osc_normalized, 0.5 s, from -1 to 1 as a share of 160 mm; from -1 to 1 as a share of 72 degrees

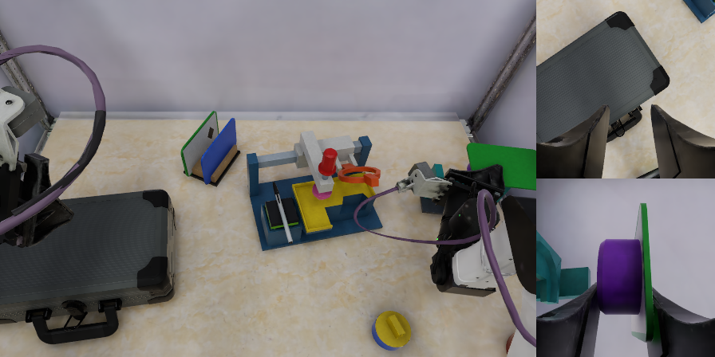R 466 -455 133, 90 -44 6, -8 -2 100, 34. L 269 267 321, 69 -32 -64, -43 -90 -1, 38. Camera 8 5 719, 61 -2 -79, -1 -100 2

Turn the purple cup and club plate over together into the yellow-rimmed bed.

[-0.235, 0.302, 0.544, 0.410, -0.133, 0.096, 1.00, 0.000, 0.000, 0.000, 0.000, 0.000, 0.000, 0.11]
